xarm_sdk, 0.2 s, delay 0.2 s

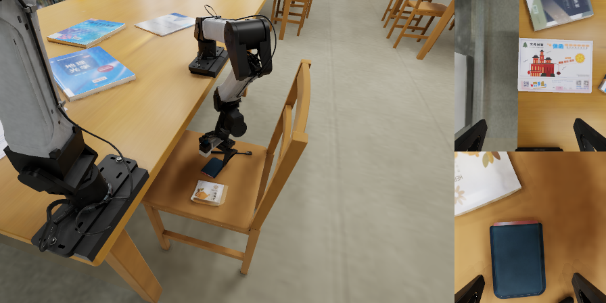R -94 -97 -265, 16 39 -91, 95 -30 4, 94. L 272 358 310, 45 0 -89, 2 -100 1, 95. Camera -289 466 391, 17 -67 -72, -96 -28 3
right.set_servo_cartesian([-94.0, -97.0, -264.6, 177.7, -24.7, 73.5])
right.set_gripper_position(844)
left.set_servo_cartesian([272.4, 357.7, 310.5, 179.3, -27.0, 1.6])
left.set_gripper_position(850)

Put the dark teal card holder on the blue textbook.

right.set_servo_cartesian([-101.0, -88.7, -280.8, 179.4, -24.8, 73.7])
right.set_gripper_position(850)
